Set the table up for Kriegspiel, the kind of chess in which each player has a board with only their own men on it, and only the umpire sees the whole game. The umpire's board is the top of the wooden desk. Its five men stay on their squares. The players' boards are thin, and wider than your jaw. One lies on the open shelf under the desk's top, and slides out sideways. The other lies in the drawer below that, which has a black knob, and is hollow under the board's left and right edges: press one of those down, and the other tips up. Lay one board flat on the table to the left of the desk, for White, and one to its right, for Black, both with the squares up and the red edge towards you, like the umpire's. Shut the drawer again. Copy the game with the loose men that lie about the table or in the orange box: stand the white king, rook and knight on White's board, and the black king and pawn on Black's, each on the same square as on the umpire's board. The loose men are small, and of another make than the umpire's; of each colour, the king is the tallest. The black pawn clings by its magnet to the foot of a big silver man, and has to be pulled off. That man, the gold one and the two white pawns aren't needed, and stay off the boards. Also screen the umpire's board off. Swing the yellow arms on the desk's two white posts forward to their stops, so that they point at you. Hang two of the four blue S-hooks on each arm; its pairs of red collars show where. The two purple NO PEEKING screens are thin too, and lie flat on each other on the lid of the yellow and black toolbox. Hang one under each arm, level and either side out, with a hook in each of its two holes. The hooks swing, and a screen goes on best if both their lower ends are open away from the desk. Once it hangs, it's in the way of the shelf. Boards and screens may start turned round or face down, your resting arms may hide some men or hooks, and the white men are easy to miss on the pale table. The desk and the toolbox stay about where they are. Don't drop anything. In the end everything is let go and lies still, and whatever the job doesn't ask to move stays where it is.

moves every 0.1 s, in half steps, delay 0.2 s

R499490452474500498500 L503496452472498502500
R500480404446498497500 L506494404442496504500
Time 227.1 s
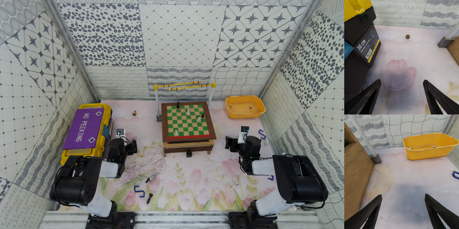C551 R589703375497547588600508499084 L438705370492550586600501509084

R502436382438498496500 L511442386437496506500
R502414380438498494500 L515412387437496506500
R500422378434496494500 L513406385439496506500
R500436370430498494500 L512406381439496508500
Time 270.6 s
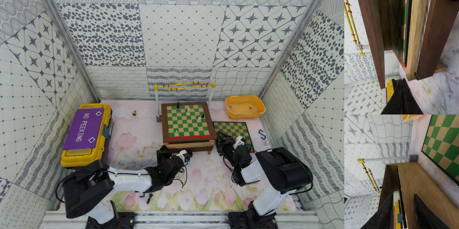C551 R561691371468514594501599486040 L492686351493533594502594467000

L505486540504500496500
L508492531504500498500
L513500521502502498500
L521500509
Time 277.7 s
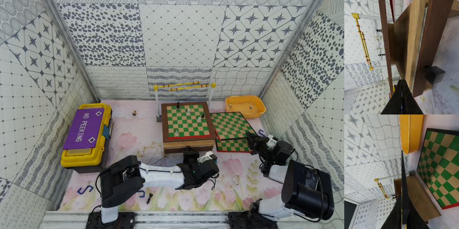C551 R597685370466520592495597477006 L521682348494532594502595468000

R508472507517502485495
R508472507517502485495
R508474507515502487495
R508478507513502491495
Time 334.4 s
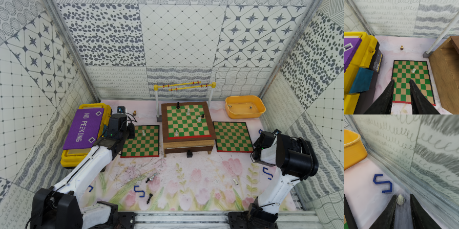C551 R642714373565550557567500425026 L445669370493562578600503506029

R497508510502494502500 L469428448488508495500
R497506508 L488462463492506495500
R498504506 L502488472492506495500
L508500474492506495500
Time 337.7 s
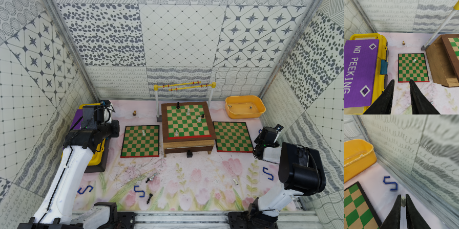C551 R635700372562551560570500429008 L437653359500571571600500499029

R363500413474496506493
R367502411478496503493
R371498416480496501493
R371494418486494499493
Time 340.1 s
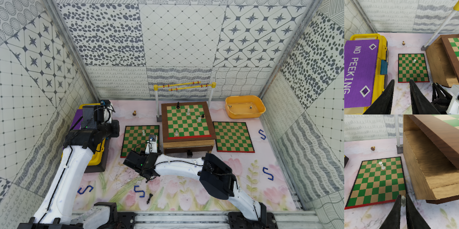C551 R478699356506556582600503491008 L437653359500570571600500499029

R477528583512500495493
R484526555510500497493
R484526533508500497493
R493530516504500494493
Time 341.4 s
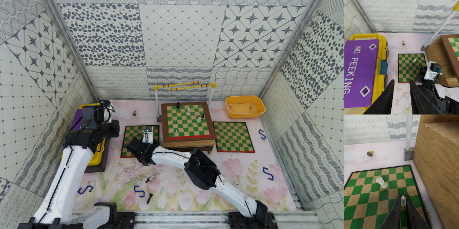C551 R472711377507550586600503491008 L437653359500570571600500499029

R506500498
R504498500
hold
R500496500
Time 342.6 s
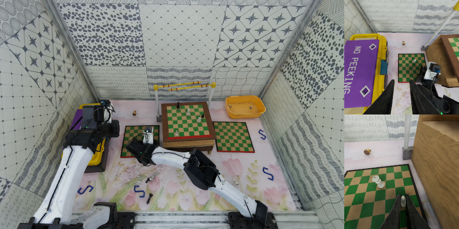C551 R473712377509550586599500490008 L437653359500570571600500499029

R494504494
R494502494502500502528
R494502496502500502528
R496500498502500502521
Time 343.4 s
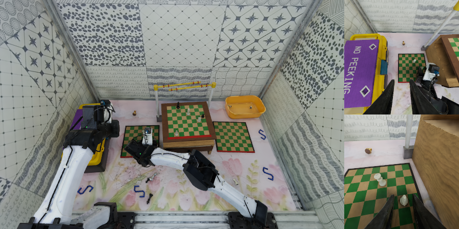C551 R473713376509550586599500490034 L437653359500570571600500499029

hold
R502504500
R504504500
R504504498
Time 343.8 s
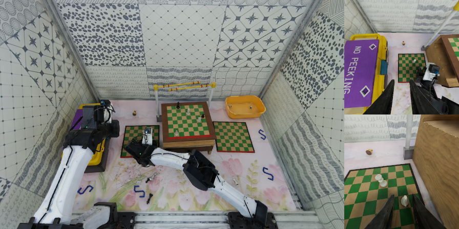C551 R472712377508549587599501490034 L437653359500570571600500499029

R504504498
R504502500
hold
hold
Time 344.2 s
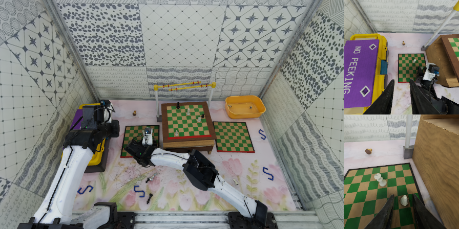C551 R472713376509549587599501490034 L437653359500570571600500499029

R503482492
R505466484498500498500
R503444480
R497422478
R484396471496484496496
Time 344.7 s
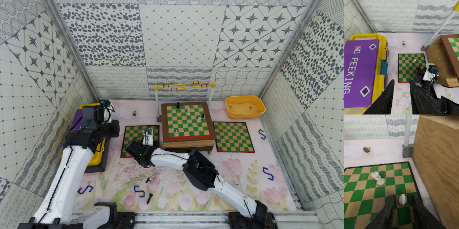C551 R474714376510550586599498490034 L437653359500570571600500499029

R470370468493470492500
R463368456485446479500
R464388442476428466500
R471426424473418454500
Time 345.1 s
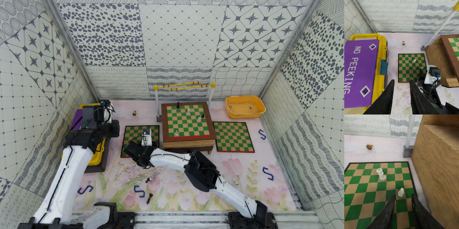C551 R473708372508552585600491496031 L437653359500570571600500499029

R471452416471412452500
R476472406471410450500
R480474401471408450500
R483470397473408454500
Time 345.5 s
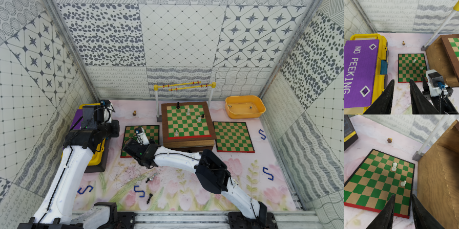C551 R471699363493563577591472531031 L437653359500570571600500499029

R487466393475406456500
R491466389475404460500
R495468387475404460500
R501472386474404462500
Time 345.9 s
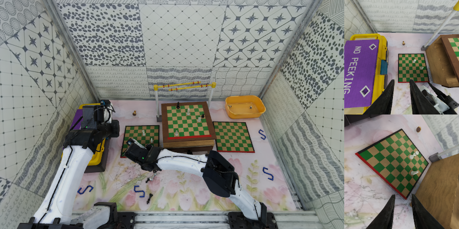C551 R470700350483576562560458568031 L437653359500570571600500499029

R505476384474402462500
R512480381474402464500
R514480381474400466500
R518478379472400468500
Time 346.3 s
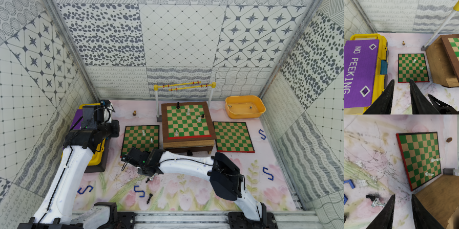C551 R470700336478587544517459590031 L437653359500570571600500499029

R520476379472400468500
R522474381472400470500
R519470385472400474500
R521480389472400474500
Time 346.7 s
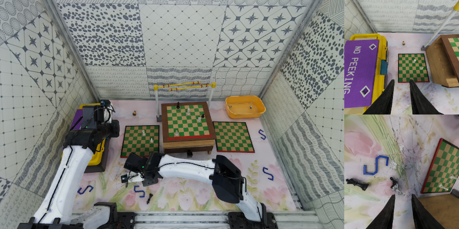C551 R473702322482595524469471591031 L437653359500570571600500499029

R525492391470400472500
R522506401470402472500
R520520407470404472500
R515520429475422478500
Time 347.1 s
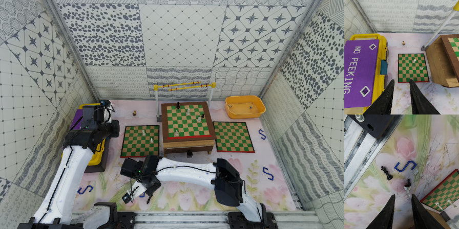C551 R473699309487599508430485569031 L437653359500570571600500499029

R508514444479440487500
R505520458482462493500
R502530468484478497500
R504526470486486499500
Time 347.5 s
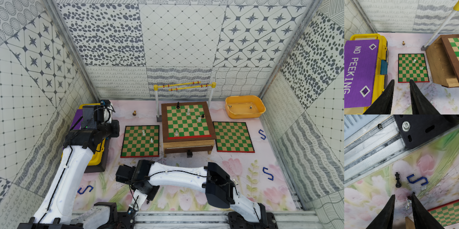C551 R473704302496600499409497542031 L437653359500570571600500499029

R506520470486490499500
R504508472486492499500
R500498474486492499500
R502496472486494499500
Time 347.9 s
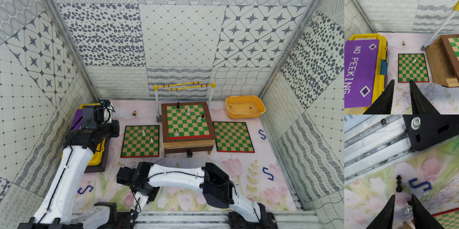C551 R473708301497600498407497538031 L437653359500570571600500499029

R502496472486494499500
R504496476488496499500
R503496482492496497500
R503496490494498498500
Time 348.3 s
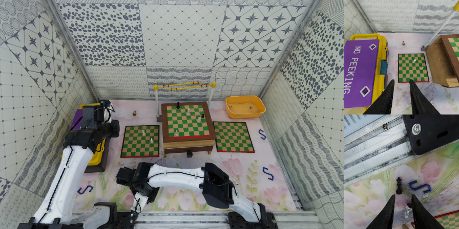C551 R473708300496600496407498536031 L437653359500570571600500499029

R502496496
hold
hold
hold
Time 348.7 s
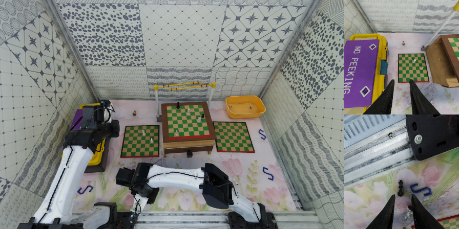C551 R473708298497600492406500535031 L437653359500570571600500499029

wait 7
R494524504502504504500
R488548503503508508500
R494560502502508506500
R496554502502508504500
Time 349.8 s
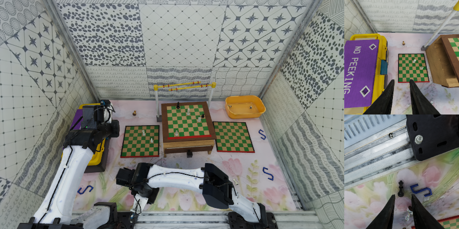C551 R473709298497600492406500535031 L437653359500570571600500499029

R494536502502506504500
R498532500502506500500
R504524500
R504518500
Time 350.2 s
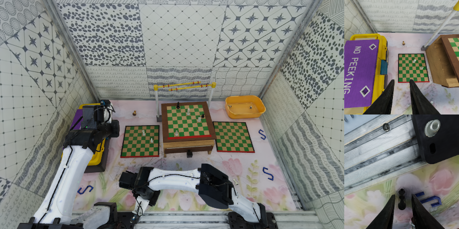C551 R473716297496600492407499537031 L437653359500570571600500499029

R504512500
R504510500
R504510500
R504510500
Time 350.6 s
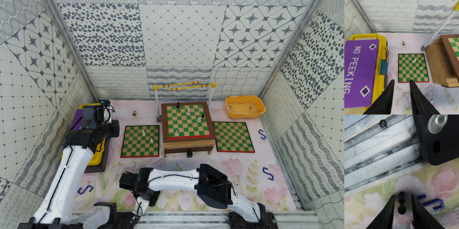C551 R473718297496600492407499538031 L437653359500570571600500499029

R504508500
R502504500
hold
hold
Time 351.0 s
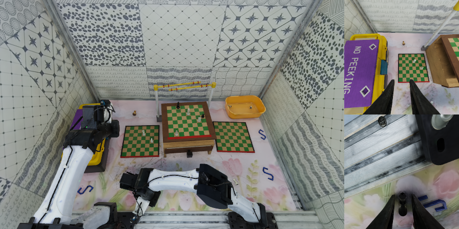C551 R474719298496600492408500539031 L437653359500570571600500499029

hold
hold
R500500498500498500469
R500500498500498500469
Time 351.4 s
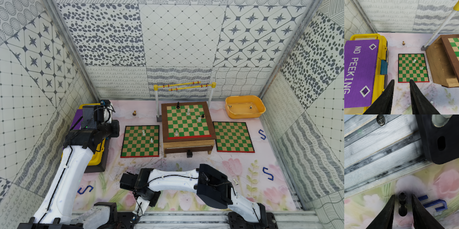C551 R474719298496600493408500539031 L437653359500570571600500499029

R502500498500498500488
R502500498498498500488
R502500498498498500488
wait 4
R500462500500502504490
R500424502500506506490
R537398522497518510490
R567374546497532516490
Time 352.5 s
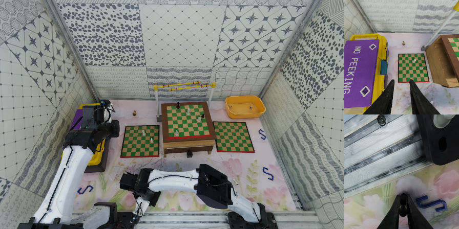C551 R474719297497600493408500539012 L437653359500570571600500499029

R604380565497540518490
R621404584499544516490
R631444583499542508490
R633472575500538504490
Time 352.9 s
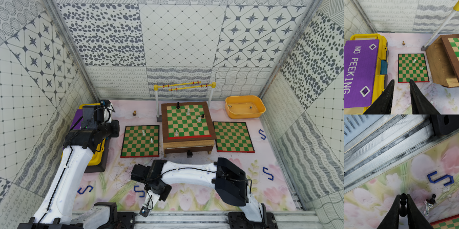C551 R489707303496600491413501549012 L437653359500570571600500499029

R634480571500536504490
R634476569502534506490
R634474571505530508490
R636476573507530508490
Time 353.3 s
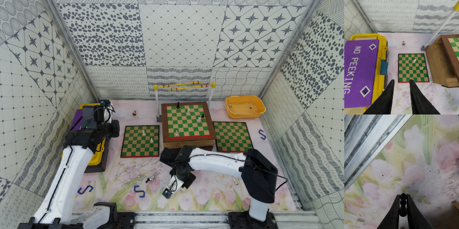C551 R515706314498599490426506567012 L437653359500570571600500499029

R638484569510530507490
R640488569510528507490
R640494567514530505490
R642498569516532505490
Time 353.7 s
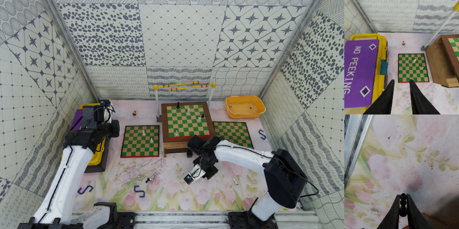C551 R541706324496599490442506581012 L437653359500570571600500499029

R624506562518532505490
R610510561520534505490
R581520551518528503490
R559526544518522503490
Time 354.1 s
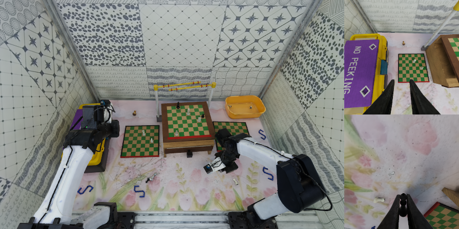C551 R565709332493599492463505593012 L437653359500570571600500499029

R530532532514512501490
R515538521510504501490
R505530512506502500490
R503520508504502500490
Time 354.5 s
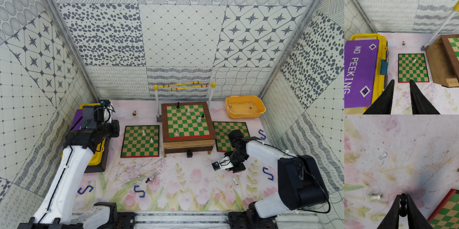C551 R575715335492600497474501597012 L437653359500570571600500499029

R501504512
R501500514
R501500514
R501500514
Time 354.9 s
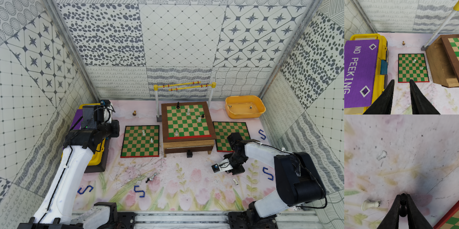C551 R575719334492600496474502596012 L437653359500570571600500499029

R501500514
R503500514
R501500512504502500514
R501500510504500500512
R501500508504500500510
R500500500500500500500
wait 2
